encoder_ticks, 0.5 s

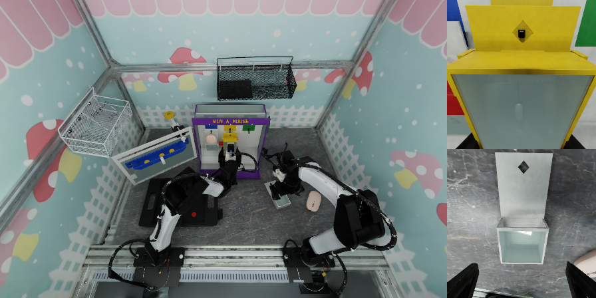R joints 16 87 59 -62 0 -2, 242 -235 78, -1 1 -100, 31 -95 -1, 92. L joints -46 124 63 59 -45 -1, 460 10 139, 100 -1 -3, -1 -100 -2, 66. Camera -126 37 881, 62 1 -78, 0 -100 -1
2233,3040,2725,1338,2045,2024,92,1526,3461,2766,2715,1540,2037,66

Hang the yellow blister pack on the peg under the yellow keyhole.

2233,3040,2725,1338,2045,2024,92,1534,3474,2781,2710,1548,2037,50
